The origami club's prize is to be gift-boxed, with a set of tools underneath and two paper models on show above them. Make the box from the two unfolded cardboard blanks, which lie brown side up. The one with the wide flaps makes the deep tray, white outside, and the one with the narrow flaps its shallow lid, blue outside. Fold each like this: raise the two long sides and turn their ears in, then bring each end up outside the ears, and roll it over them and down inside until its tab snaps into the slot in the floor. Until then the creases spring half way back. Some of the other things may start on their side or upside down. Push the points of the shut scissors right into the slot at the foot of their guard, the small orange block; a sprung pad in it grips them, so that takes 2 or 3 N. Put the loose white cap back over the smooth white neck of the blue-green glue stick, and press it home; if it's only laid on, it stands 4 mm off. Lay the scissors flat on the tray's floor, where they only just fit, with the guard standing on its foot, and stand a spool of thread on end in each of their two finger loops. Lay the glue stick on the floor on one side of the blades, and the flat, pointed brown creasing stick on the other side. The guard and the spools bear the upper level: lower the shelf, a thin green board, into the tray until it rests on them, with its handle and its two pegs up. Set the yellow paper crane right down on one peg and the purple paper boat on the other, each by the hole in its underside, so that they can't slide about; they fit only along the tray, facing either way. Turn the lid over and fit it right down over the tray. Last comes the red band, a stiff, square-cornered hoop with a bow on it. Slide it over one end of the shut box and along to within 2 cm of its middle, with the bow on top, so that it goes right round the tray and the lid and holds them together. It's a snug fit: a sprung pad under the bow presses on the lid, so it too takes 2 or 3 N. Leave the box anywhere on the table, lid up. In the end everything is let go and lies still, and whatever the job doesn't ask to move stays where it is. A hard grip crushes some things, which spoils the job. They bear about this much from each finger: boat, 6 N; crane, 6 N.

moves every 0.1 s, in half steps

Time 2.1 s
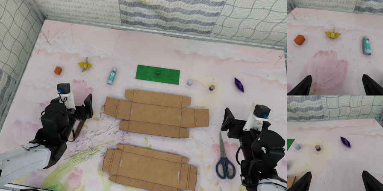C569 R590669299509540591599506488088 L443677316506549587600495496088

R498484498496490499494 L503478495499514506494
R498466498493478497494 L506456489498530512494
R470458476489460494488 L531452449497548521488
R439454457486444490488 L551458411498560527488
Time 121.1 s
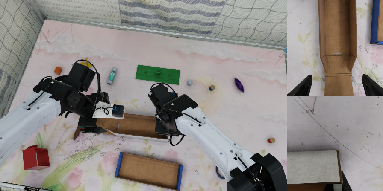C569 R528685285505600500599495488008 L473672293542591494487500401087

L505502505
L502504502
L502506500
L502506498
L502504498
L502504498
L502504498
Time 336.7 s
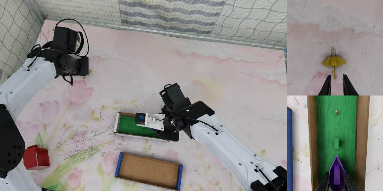C569 R518680284466594503512501599024 L444675343501592539600498502021

L488508514503488506500
L489508510503492506500
L491508509503496506500
L494508511503496506500
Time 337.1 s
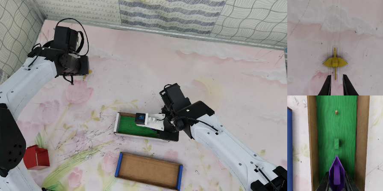C569 R518680284466594503512501599024 L443675343500592539600498505021

L494508511503496506500
L496506511
L495502509
L498496510
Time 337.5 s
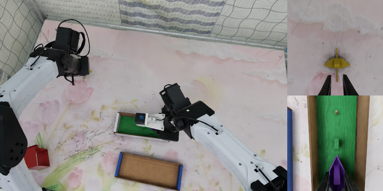C569 R518680284466594503512501599024 L443676343497592538600501506021

L499496508
L501496506
hold
hold
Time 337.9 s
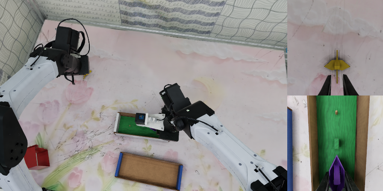C569 R518680284466594503512501599024 L442676344497592540600501506021

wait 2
R500504500
R498506500
R498506500
R500506500
R500504500
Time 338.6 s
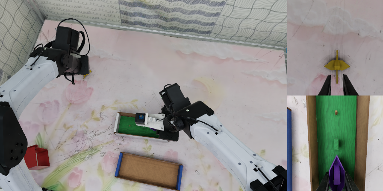C569 R518681284466594503512501599024 L442676344497592540600501506021

R500504500
R500504500
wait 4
R502506498 L501512504
R502512498 L499522508
R502510498 L500534512
R502508498 L500540514
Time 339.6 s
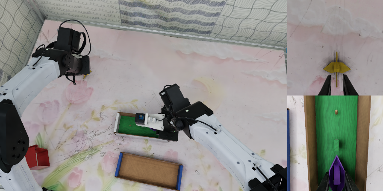C569 R518682285466594503512501599024 L443679345497592539600501506021

R502504498 L500538512
L497532509
L497522505
L496522501
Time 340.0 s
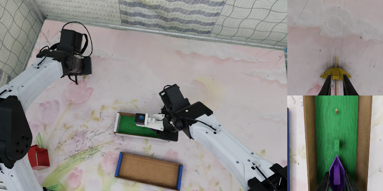C569 R518682285466594503512501599024 L443682347497591540600500507021

L495528497
L495534493
L494538489
L496538488
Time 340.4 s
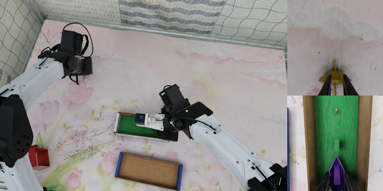C569 R518682285466594503512501599024 L443684348497591541600500507021

L496536488
L495530491
L494526489
L494522489
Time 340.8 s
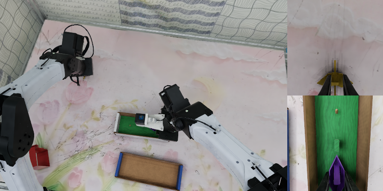C569 R518682285466594503512501599024 L443685348497591541600500507021

L494520489
L494520489
L496520486
L496518488
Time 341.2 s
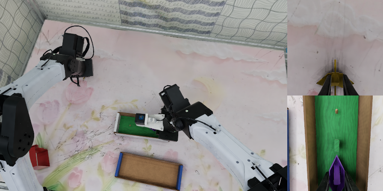C569 R518682285466594503512501599024 L443687347497591541600500507021

L497512492
L499508496
L497508494
L497508494
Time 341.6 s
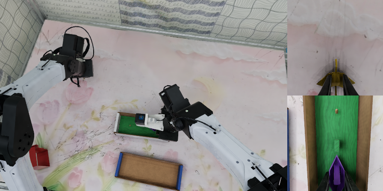C569 R518682285466594503512501599024 L443687347497591541600500507021

L497506494
L497506494
L497506494
L497506494
L497506494
L497506494
L497506494
L497506494498502500491
L499504494498502500491
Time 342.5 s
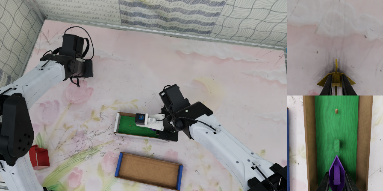C569 R518682285466594503512501599024 L443687347497591541600500506015

L499504494498500500495
L501502496
L501502496
L501502496
L501502496
L501502496
L501502496
hold
R500500500500500500509 L502470498500510500500
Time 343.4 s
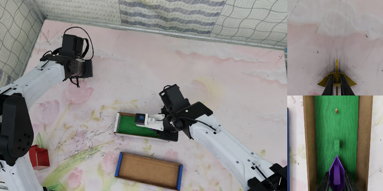C569 R518682284466594503512501599025 L443687347497591541600500506013

R500500500500500500509 L502440498500518500500
R500500500500500500506 L519410479500536500500
R499498504 L537382464502550500500
R503486504 L567372445510564497500
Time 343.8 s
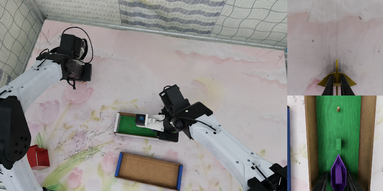C569 R519683284467594502512502599032 L444684340502595533600501491013

R507474503 L587374434517572495500
R509448503 L605396419517582493500
R509422507 L607414421515588494500
R510392511507504503500 L600424428517590493500
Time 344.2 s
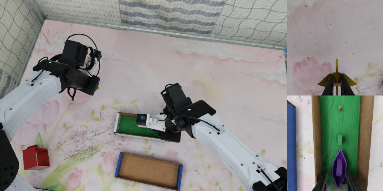C569 R520678283468595501512503599033 L458675324516595527588499453013

R511378508507506503500 L597426433519590491500
R557414503502534502500 L597428431519592489500
R601454499500560500500 L600430428519594489500
R623490496496574499500 L600436424518594487500
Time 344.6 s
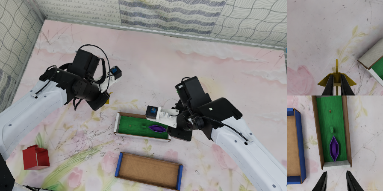C569 R526665284466594507522500598033 L469672312526595517564496423013

R614502503498574498500 L603440418516594487500
R577498517504558501500 L606446411516590485500
R554494522507546503500 L611450406516586483500
R530490524509530503500 L592464425516576483500
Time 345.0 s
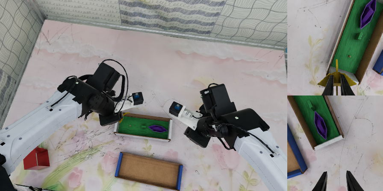C569 R542667281472595513551503586033 L484672296532595502523494403013

R513490520509520503500 L573474446516566483500
R503490518508512501500 L546484481514550484500
R500488516508508501500 L529494502512540484500
R500488516508506501500 L522490511512528484500
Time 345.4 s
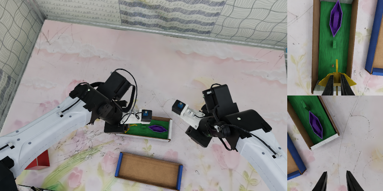C569 R544667282473595515556503583033 L491674287534594492493494400013

R500488516508506501500 L522482513510518486500
R500490514506504501500 L523472519512510484500
R500492510 L524468523512506484500
R499496506 L524468523512504484500
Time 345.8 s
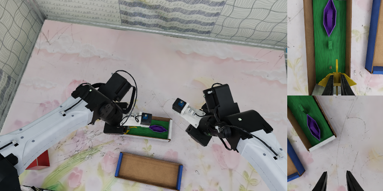C569 R544666284473595518558501582033 L491675287534594490488494401013

R499496504 L524468523512502486500
R499496504 L521470521510502486500
R498496502 L519472519510500488500
R498496502 L515474516509500491500
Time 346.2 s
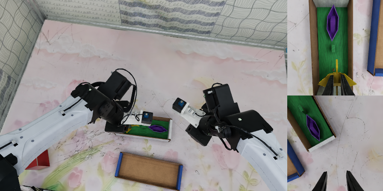C569 R544666284473594518558501581033 L493674288537592492487497401013

R498496502 L508480511507500495500
R498496502 L503484508
L501488504
L500494500
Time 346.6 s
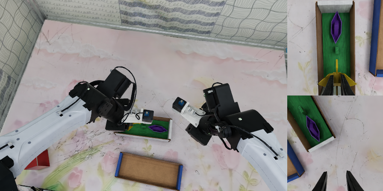C569 R544666284473594519558500581033 L494671290539592494486500401013

hold
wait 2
L498514498
L496524499498498502500
L495532497
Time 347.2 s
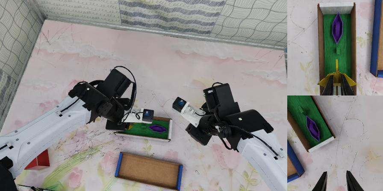C569 R544666284473594519558500581033 L495671290540591496486501401013

L493538493
L491542491495496505500
L493536493495496505500
L493538493495498505500
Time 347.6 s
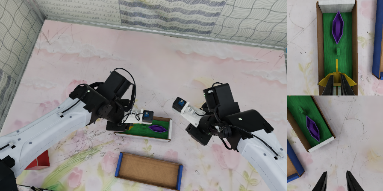C569 R544666284473594519558500581033 L495673290541591496487502401013

L493542493495498505500
L491546491493496507500
L491544491493498507500
L491540491493498507500
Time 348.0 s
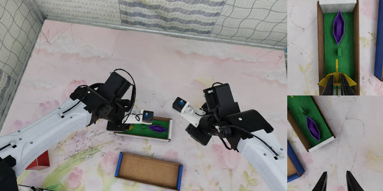C569 R544666284473594519558501581033 L495674291542591497487503401013

L488538490493498507500
L488538488491498507500
L488538488491498507500
L488536490491498507500
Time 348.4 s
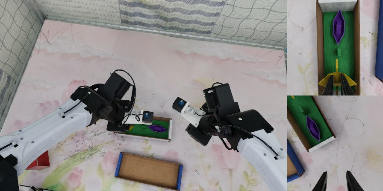C569 R544666284473594519558501581033 L495676290541591497487502401013

L489532492493498507500
L493520495495498505500
L498506498
hold
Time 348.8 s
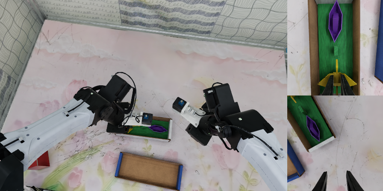C569 R544666284473594519558501581033 L494679289539592494487499401013

hold
hold
L500502500
L500506500
L500508500
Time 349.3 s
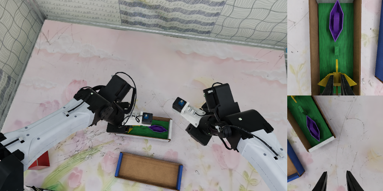C569 R544666284473594519558501581033 L494679289539592495488499401013

L498512500
L498510498
L498508498
L500504500
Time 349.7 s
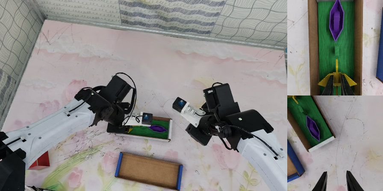C569 R544666284473594519558501581033 L494680289539592495488499401013

hold
hold
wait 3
L498500498500500500506
L498500498500500500506
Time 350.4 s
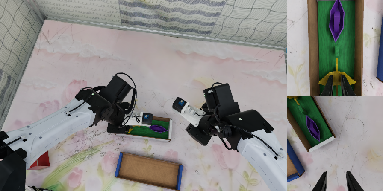C569 R544666284473594519558501581033 L494680289539592494488499401016

hold
hold
L494486501
L490474501
L488450502
